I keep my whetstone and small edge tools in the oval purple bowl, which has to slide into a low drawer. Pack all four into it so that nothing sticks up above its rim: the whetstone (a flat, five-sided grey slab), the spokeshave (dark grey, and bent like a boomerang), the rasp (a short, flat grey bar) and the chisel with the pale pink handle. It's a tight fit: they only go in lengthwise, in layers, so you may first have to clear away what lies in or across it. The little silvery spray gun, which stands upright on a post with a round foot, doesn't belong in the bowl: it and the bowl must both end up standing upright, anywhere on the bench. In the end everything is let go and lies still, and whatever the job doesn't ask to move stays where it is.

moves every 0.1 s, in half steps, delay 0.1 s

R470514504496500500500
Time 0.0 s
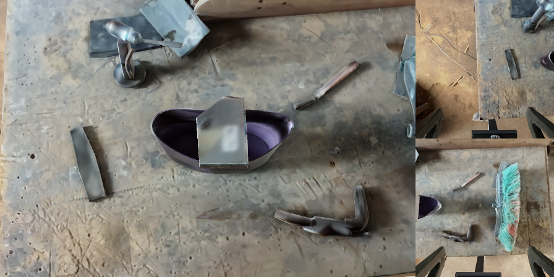C567 R574643326496588547600501508093 L412644312496590544600500509093

R442528506492500499500
R401548512488502499500
R381560518484508499500
R373566524484514499500
R374568528484518497500
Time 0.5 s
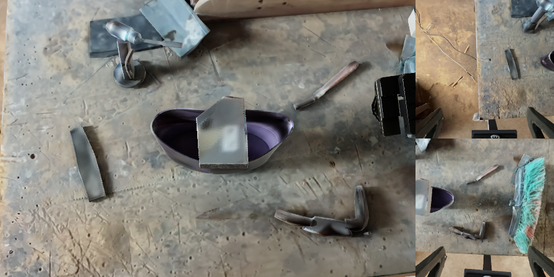C567 R556651326493592539599501516093 L412644312496590544600500509093

R374566528486522497500
R372564528486522497500
R370560528488520499500
R368552530490520501500
R366550529490518501500
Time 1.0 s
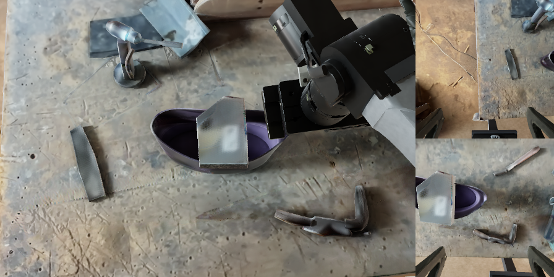C567 R527668329497597524599499513093 L412644312496590544600500509093

R361550527490516499500
R387544521490514499500
R415536511490512497500
R462516500492510497500
R488502497496508498500
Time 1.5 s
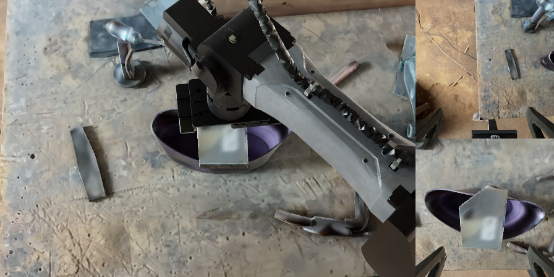C567 R502678334498598518599500510093 L412644312496590544600500509093

R503496492496506498500
R503494492
R503494492
R502494494
R502496496
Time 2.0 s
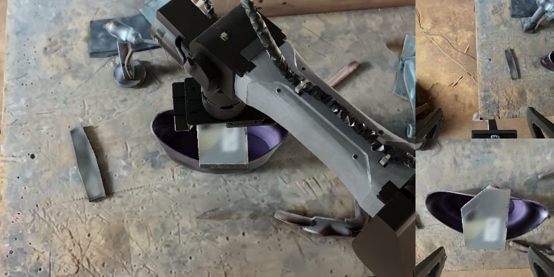C567 R501679334499599517600500507093 L412644312496590544600500509093

R500498496
hold
R500504498
R498504500
R498504500
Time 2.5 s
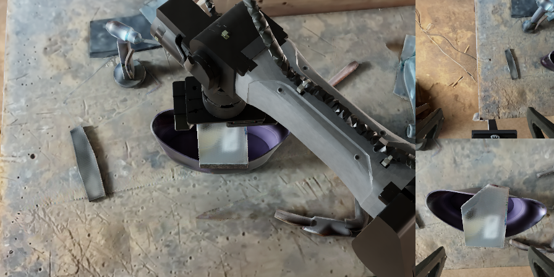C567 R501678334499599517600500506093 L412644312496590544600500509093

R498504500
hold
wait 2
R500524500
R498546500
R500548500
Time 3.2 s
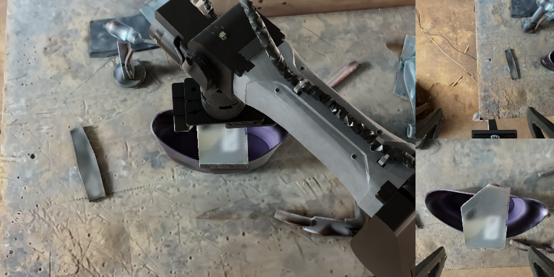C567 R501680333500599515600499506093 L412644312496590544600500509093

R496540502
R493528508506498508500
R494528506506498506500
R494520504506498506500
R495508508508500507500
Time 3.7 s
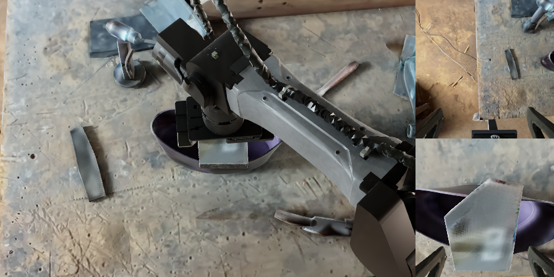C567 R501691333503599513600497506093 L412644312496590544600500509093

R494506506506500506500
R498502504506498506500
R498502502506498506500
R500506500504498504500
R500502500504500504500
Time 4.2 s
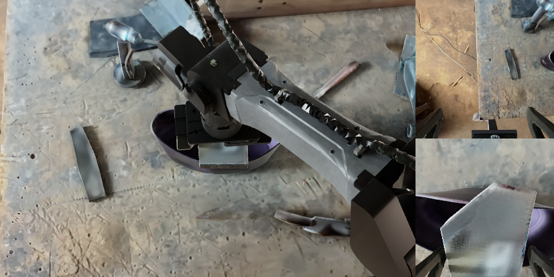C567 R501695333502599514600498506093 L412644312496590544600500509093

R500494502506500506500
R500492500504500504500
R502490500
R500484500504498504500
R500484500504498504500
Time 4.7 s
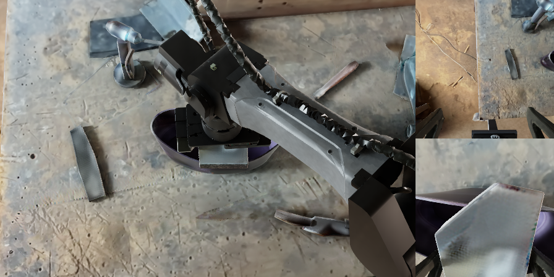C567 R501697333501599514600498506093 L412644312496590544600500509093

R500484500504498504500
R502484500
R502486500
R502492500
hold
R502504500
